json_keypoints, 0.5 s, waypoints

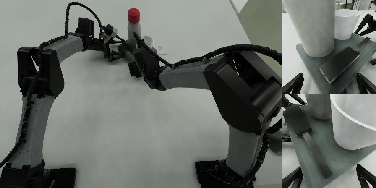R 467 -40 23, 78 12 -61, 20 -98 7, 93. L 557 53 31, 4 -97 -26, -100 -4 -2, 93. Camera 54 -5 554, 43 -4 -90, -4 -100 2
{"right": {"points": [372.4, -54.3, 95.8, 455.2, 15.0, 18.8, 478.0, -95.6, 26.9]}, "left": {"points": [552.1, 169.2, 61.6, 500.4, 51.4, 29.2, 613.5, 55.4, 31.9]}}

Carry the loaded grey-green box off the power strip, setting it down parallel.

{"right": {"points": [372.9, -54.0, 96.1, 455.9, 15.5, 19.5, 478.7, -95.1, 27.4]}, "left": {"points": [551.9, 167.2, 54.2, 498.5, 49.7, 23.6, 611.7, 52.6, 24.6]}}
